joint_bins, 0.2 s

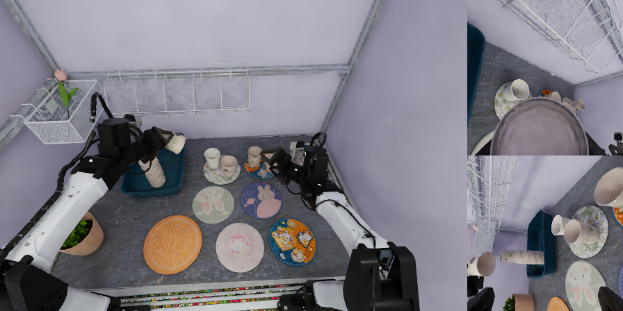R joints -1 79 53 2 -38 55, 406 -202 236, 72 61 -32, -1 -45 -89, 92. L joints -14 88 84 -21 16 -47, 451 144 322, 78 -48 -41, -1 -67 75, 59. Camera -63 -49 818, 65 -4 -76, -6 -100 0

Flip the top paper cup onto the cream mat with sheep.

154 126 104 184 138 176 255 113 117 77 198 120 77 132
